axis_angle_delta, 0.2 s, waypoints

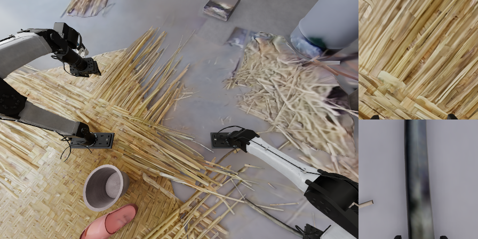R -442 -692 25, -26 -50 -83, -88 48 -1, 33. L 328 363 222, 24 6 -97, 20 -98 -1, 59. Camera -128 -91 746, 36 0 -93, 0 -100 0

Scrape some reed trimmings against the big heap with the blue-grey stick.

right position: 0.0 0.0 -0.1; rotation: 0.57 -0.78 -0.24 0.1; gripper: 5.0
left position: 0.0 0.0 0.0; rotation: -0.90 -0.44 -0.07 0.1; gripper: 6.0
